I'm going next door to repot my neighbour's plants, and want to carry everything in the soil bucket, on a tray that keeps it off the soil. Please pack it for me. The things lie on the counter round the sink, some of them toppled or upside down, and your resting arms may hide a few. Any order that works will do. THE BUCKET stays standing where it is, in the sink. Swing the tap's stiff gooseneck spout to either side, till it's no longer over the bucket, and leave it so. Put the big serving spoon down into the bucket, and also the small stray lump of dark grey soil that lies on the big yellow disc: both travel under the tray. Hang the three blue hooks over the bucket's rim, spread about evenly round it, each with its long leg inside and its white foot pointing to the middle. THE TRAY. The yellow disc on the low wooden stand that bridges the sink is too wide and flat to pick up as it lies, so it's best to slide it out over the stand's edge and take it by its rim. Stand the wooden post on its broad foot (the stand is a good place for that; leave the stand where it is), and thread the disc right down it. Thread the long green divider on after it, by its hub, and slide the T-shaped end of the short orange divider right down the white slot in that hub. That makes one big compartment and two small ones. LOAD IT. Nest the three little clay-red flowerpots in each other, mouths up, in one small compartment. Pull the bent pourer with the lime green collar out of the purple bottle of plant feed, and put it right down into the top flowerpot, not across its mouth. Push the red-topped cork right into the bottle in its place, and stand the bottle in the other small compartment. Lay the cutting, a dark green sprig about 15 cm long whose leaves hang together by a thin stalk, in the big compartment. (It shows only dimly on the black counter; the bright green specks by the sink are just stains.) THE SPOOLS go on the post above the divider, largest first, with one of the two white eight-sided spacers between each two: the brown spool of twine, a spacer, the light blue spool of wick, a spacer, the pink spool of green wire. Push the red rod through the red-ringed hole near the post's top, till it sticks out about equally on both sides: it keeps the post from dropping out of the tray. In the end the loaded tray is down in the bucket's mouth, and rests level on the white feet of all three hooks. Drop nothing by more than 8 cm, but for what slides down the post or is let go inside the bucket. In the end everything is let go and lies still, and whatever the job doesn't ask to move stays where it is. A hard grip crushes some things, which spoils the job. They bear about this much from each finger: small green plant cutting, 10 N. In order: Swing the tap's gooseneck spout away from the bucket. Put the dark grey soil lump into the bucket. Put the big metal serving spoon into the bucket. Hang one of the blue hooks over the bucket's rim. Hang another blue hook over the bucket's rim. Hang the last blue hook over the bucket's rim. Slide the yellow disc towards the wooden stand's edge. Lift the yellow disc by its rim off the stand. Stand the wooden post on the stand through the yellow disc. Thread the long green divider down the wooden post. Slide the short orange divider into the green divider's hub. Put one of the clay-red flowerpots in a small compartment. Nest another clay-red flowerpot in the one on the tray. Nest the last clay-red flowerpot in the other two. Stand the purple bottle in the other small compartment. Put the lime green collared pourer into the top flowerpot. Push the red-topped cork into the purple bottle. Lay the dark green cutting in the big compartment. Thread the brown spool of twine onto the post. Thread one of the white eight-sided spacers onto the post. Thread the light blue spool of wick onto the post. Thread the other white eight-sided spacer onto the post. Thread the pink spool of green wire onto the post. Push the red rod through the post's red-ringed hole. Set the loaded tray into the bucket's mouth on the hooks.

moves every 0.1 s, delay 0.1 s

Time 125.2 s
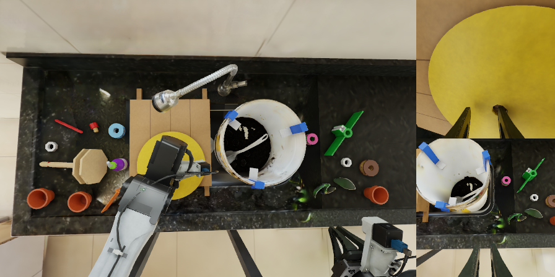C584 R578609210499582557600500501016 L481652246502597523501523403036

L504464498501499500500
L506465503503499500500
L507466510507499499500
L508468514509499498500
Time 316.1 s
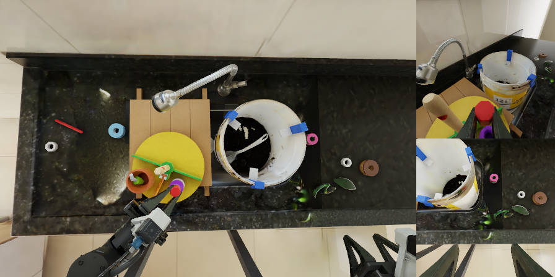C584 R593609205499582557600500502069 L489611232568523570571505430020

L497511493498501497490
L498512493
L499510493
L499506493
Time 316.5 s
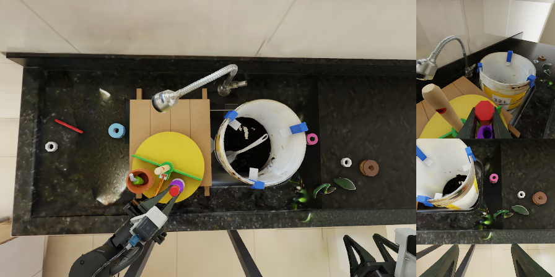C584 R593609205499582557600500502069 L489614231568523570571503430020

L499504493
L499502494
L499502494
L499502494
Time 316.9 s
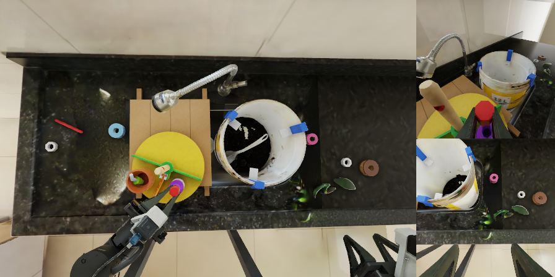C584 R593609205499582557600500502069 L489614231568523570571502430020

L499501495
L499498497
L500497498
L500496499
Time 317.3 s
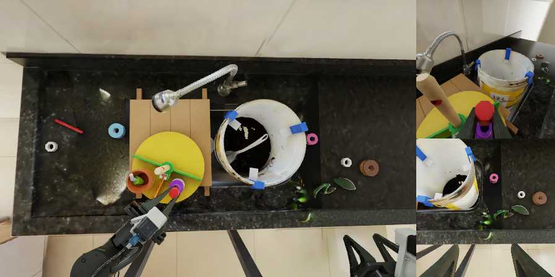C584 R593609205499582557600500502069 L489616230569524569570501429020

L500496499
L500496500
L500496500
L500497500
L500498500
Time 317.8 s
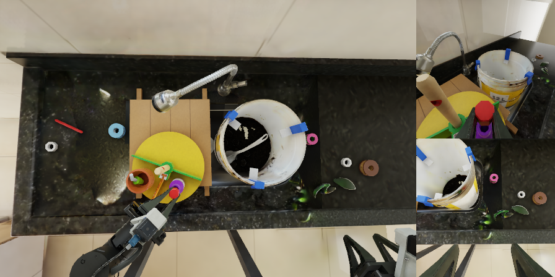C584 R593609205499582557600500502069 L489615230569523569570502429020

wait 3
L499503500498500500490
L499507501496500500490
L499510501495500499490
L498513501494500499490
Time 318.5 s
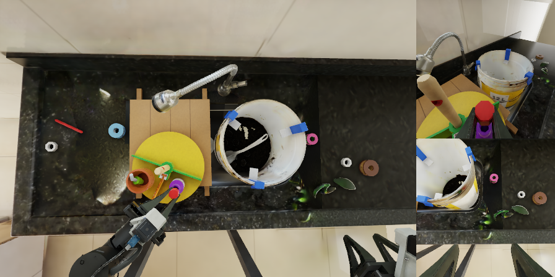C584 R593609205499582557600500502069 L488615230569524569570501429020

L499516501494500499490
L499519502493501499490
L500522501494501500490
L500521501495501500490
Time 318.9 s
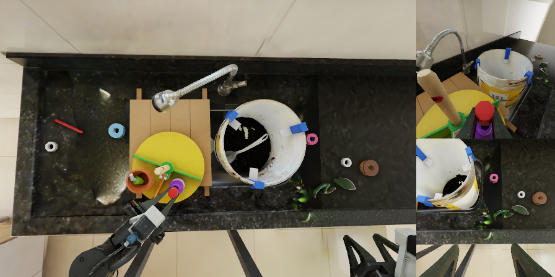C584 R593609205499582557600500502069 L488617230569525568570498429020

L501518500496500500490
L500519500495500500490
L500520500495500500490
L500519500496500501490
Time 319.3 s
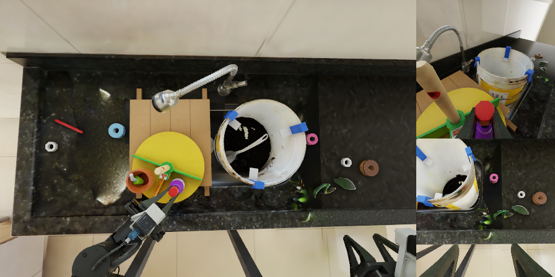C584 R593609205499582557600500502069 L488619230569525568570498429020

L500517500496500501490
L500514500496500501490
L500513501497500501490
L500513501497500501490
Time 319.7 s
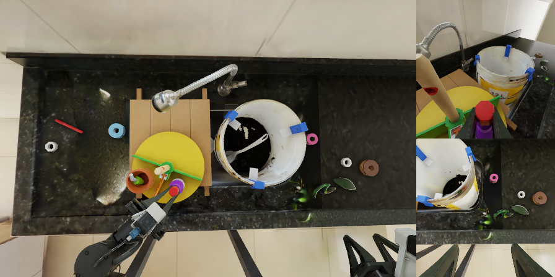C584 R593609205499582557600500502069 L488620230569525568570498429020

L500513500496500501490
L500510500497500500490
L500505500
L500505500
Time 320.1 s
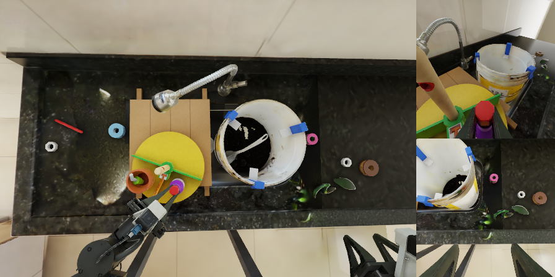C584 R593609205499582557600500502069 L488623230569527567570496429020

hold
L500504500
L500506500
L500509499
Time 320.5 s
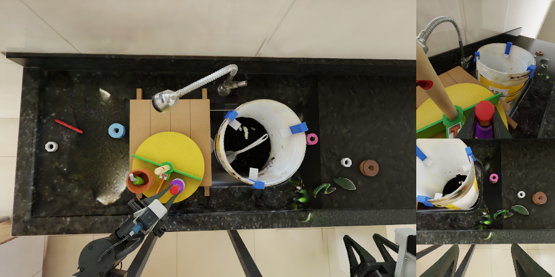C584 R593609205499582557600500502069 L488623230569526567570497429020

L500512499
L500512498
L499512498496500501490
L498512498496499501490
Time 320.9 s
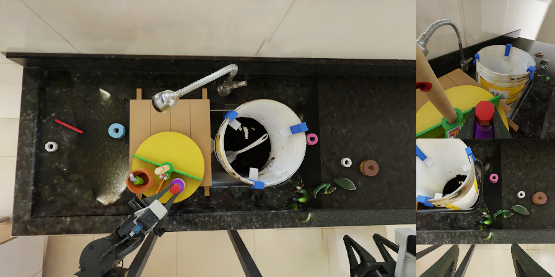C584 R593609205499582557600500502069 L488623231570524567570498428020

L498511498496499501490
L498512498496499501490
L498511498496499501490
L499511498496499501490
L499511498496499501490
L498510498497499501490
L499505498497500501490
L499501498497500501490
L499500498497499501514
L499499499498499501510
L500499500499500501508
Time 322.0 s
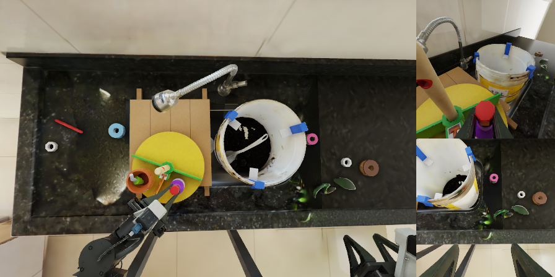C584 R593609205499582557600500502069 L488627229569530565570493429031

L501488504504500500500
L501486505505500499500
L501486505505500499500
L501486505505500499500
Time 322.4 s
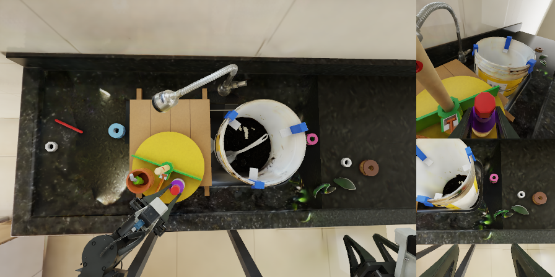C584 R593609205499582557600500502069 L488627229569531565570493429030

L501487504505500499500
L501488504504500499500
L501490503503500500500
L501491503
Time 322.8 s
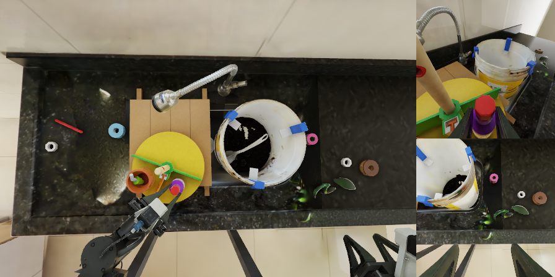C584 R593609205499582557600500502069 L488626229569529566570494429030

L501491503
L501493502
L500497501
L500499500
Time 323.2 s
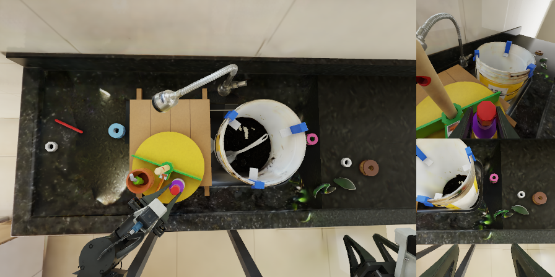C584 R593609205499582557600500502069 L488624230569528567570495429030

hold
hold
hold
hold
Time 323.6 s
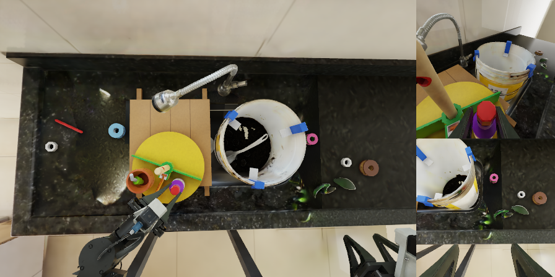C584 R593609205499582557600500502069 L488624230569528566570495429030

hold
R501512503500508499491 L492503488499500500500
R502525506501516498491 L484505475497500500500
R499527500499515500500 L484508475496500501500
R500529496498519502500 L478509475493498502500
R506526500500522500500 L472508475490495503500
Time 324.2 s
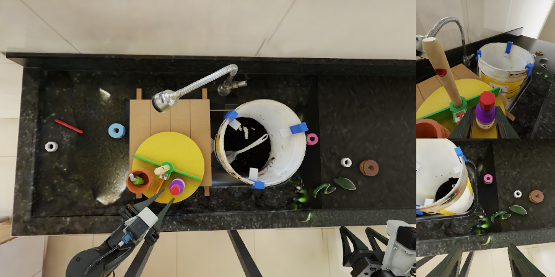C584 R594615208509580559599496490060 L482622226567530568572494431030

R504522499500519500500 L476505479493496502500
R504525497498520501500 L475497488496493503500
R506526499499521501500 L470500492492490504500
R506527498499520501500 L468495496493488505500
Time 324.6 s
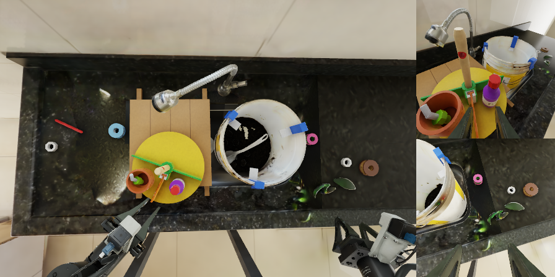C584 R596621210520579558596496472060 L473622220560540570578491439030

R507531497499522501500 L464488499495487506500
R508534498499524500500 L461487497493486506500
R506530497499520501500 L467491497495489505500
R507530495499522500500 L467490497495489505500
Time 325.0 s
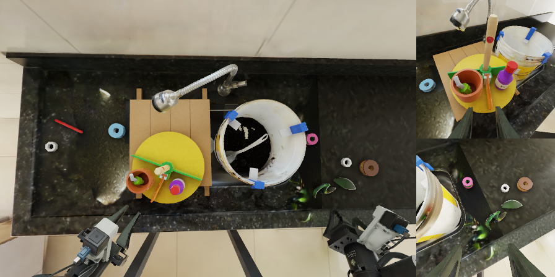C584 R597628212531577555589497455060 L461618218547549574587490451030

R509529497500524499500 L463493494491487506500
R507527496499520500500 L468494495493489505500
R508528494499522500500 L466490497494489506500
R509528496501523498500 L463493493491488506500
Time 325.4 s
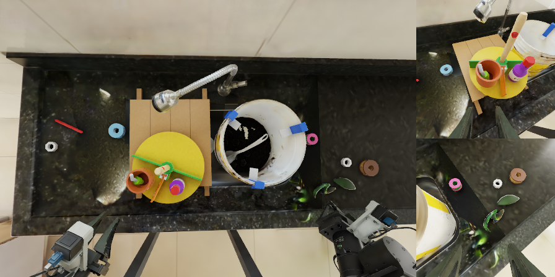C584 R599635214541576550579497439060 L451616215535560572593490464030

R507526495500520499500 L468494495493489506500
R509523497501522499500 L466494496493489506500
R512517504504524497500 L462497493489487506500
R510513504504520497500 L467499496491489505500
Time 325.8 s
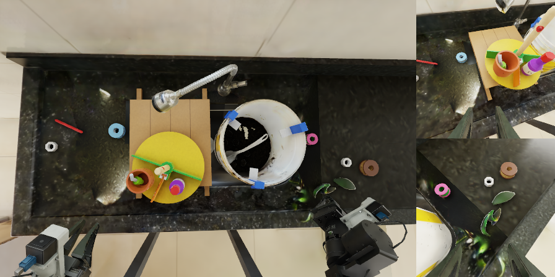C584 R601642216551575543567498425060 L440613212521569569597492478030

R511513503504522497500 L465499496490489506500
R512512506506523496500 L462500492488488505500
R510511507505520496500 L466500495490489505500
R511513505505522496500 L466495495491489505500
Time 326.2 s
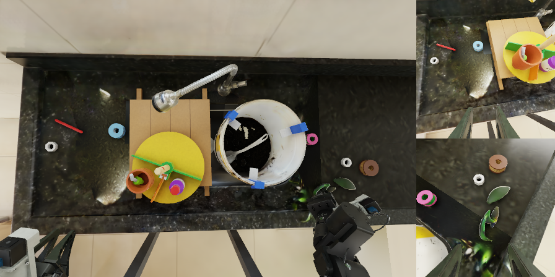C584 R602649218558574533552498414060 L429610210509577564600496491030

R512512507506523495500 L466495492490489504500
R510510507506520495500 L470495494492491504500
R514510504506518495500 L481500498495495502500
R517507503505516495500 L491506500496498501500
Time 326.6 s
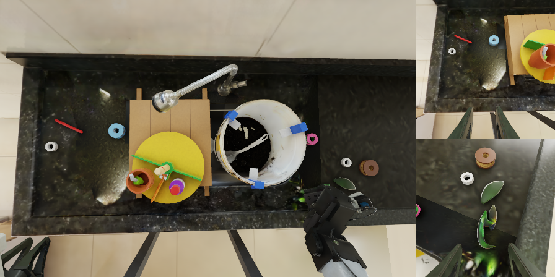C584 R605655219565572524536499407060 L421607207499581559600500501030

R518508502504515496500 L495508501497499500500
R517507500503513496500 L497508502497499499500
R516505499503511496500 L497508502497499499500
R513502499503509496500 L498507502497499499500
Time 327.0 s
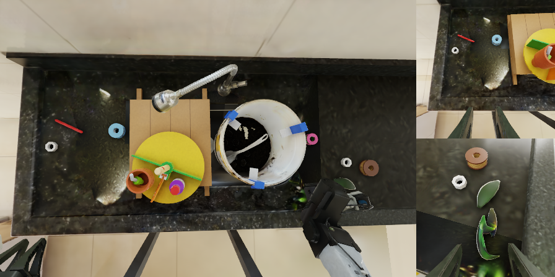C584 R608659220568571518526500403060 L420607207498582558600501501030

R511502500502506497500 L498506501
R510502500501504498500 L499502501
R510504500499502498500
R509506500
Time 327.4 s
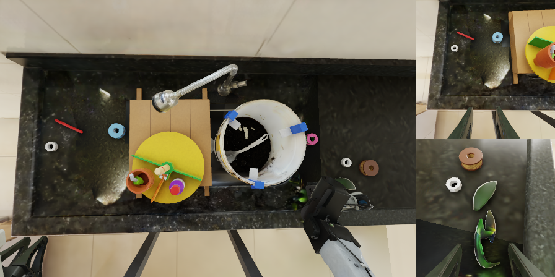C584 R610661220568571516522501402060 L420609208498583556600501502030

R507505501499500499500
R505503500
R504501501
R504500501
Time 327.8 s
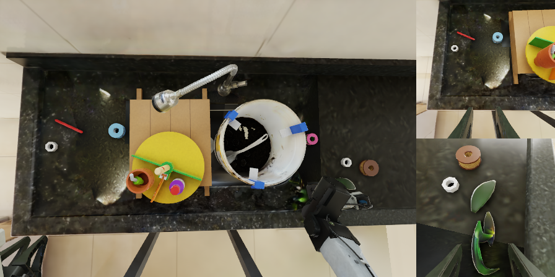C584 R610662220568572516522501402060 L420609208498583556600501502030

R504500501
R503499500
R502499500
R502499500
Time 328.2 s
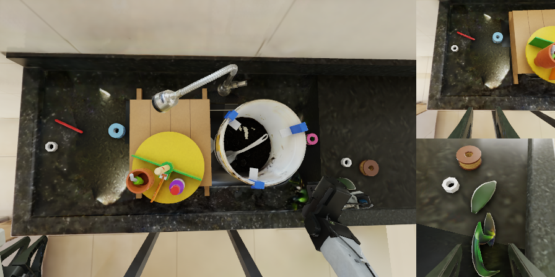C584 R611662220568571516522500403060 L420609208498583556600501502030

hold
hold
hold
hold
R507505501
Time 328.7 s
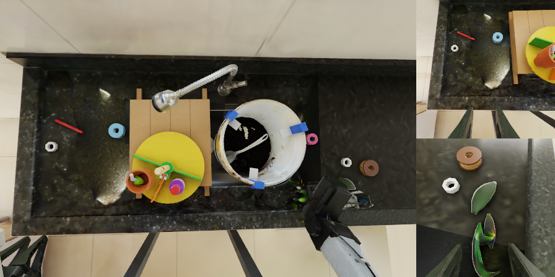C584 R611662220569571516522500403060 L420609208498583556600500502030

R512510503
R511511501
R509511501
R507509503
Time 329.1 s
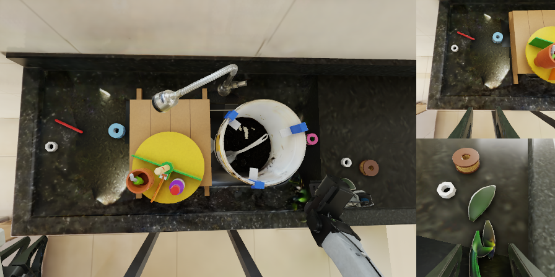C584 R615665221570570515521500402060 L420609208498583556600500502030

R507509503
R505508502
R503507503
R502507504
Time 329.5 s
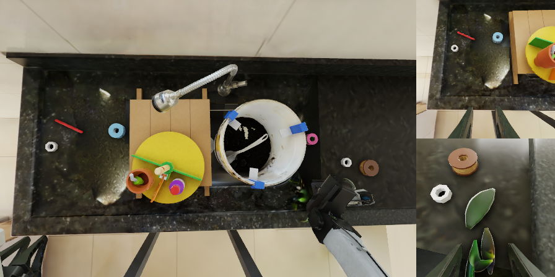C584 R619667221570570514520499402060 L420609208498583556600500502030

R502508504
R502508503
R500506502
R498504502
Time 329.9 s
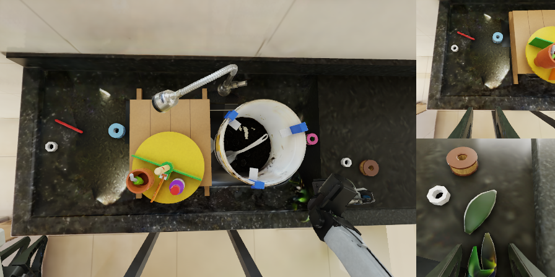C584 R620669221570570514521499402060 L420609208498583556600500502030

R497503503
R497502503
R498502502
R498501501
